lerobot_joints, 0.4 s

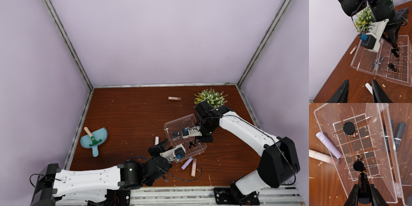R joints 28 89 70 -65 -13 -68, 245 -142 103, -2 25 -97, 100 8 0, 18. L joints -80 61 41 -7 -46 22, 171 18 221, 82 -48 -32, -56 -52 -64, 37. Camera -115 67 868, 63 1 -78, -1 -100 -2
{"right_j1.pos": 28.2, "right_j2.pos": 88.6, "right_j3.pos": 70.0, "right_j4.pos": -65.2, "right_j5.pos": -13.4, "right_j6.pos": -68.3, "right_grip.pos": 20, "left_j1.pos": -80.4, "left_j2.pos": 61.1, "left_j3.pos": 40.7, "left_j4.pos": -7.4, "left_j5.pos": -46.5, "left_j6.pos": 21.7, "left_grip.pos": 41}

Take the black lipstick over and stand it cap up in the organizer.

{"right_j1.pos": 27.6, "right_j2.pos": 89.1, "right_j3.pos": 66.9, "right_j4.pos": -61.3, "right_j5.pos": -13.9, "right_j6.pos": -68.3, "right_grip.pos": 0, "left_j1.pos": -80.4, "left_j2.pos": 61.1, "left_j3.pos": 40.7, "left_j4.pos": -7.4, "left_j5.pos": -46.5, "left_j6.pos": 21.7, "left_grip.pos": 42}
